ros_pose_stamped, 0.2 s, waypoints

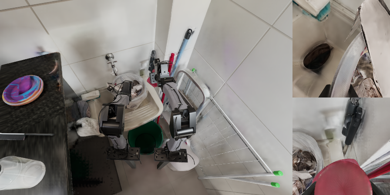R 473 -44 238, 76 20 -62, 26 -97 0, 62. L 377 236 87, 45 55 -70, 85 -51 15, 21. Camera -150 3 939, 53 1 -85, 3 -100 0
right_pose: {position: {x: 0.4735, y: -0.0435, z: 0.2376}, orientation: {x: -0.892, y: -0.117, z: -0.433, w: 0.057}}
right_gripper: {position: 0.0618}
left_pose: {position: {x: 0.3770, y: 0.2362, z: 0.0874}, orientation: {x: -0.789, y: -0.479, z: -0.364, w: 0.126}}
left_gripper: {position: 0.0214}

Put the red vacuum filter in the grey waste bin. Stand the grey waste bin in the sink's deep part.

right_pose: {position: {x: 0.4738, y: -0.0442, z: 0.2371}, orientation: {x: -0.892, y: -0.116, z: -0.433, w: 0.057}}
right_gripper: {position: 0.0208}
left_pose: {position: {x: 0.3736, y: 0.2394, z: 0.0719}, orientation: {x: -0.786, y: -0.484, z: -0.358, w: 0.139}}
left_gripper: {position: 0.0000}
